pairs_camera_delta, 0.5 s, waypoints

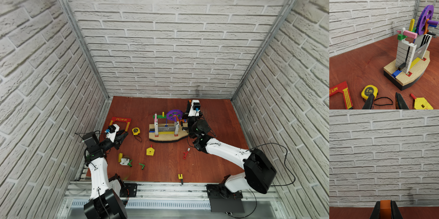R 146 -37 754, -3 -89 45, 100 -1 5, 14. L -238 139 783, 63 -44 64, 76 52 -39, 28. Camera 915, 2 -62 -79

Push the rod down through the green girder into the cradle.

R: position x=-2 y=+2 z=+3 rotation rx=-1.1 ry=+0.5 rz=-1.1 grip=-3 | L: position x=+0 y=+0 z=+0 rotation rx=+0.0 ry=+0.1 rz=+0.0 grip=+1
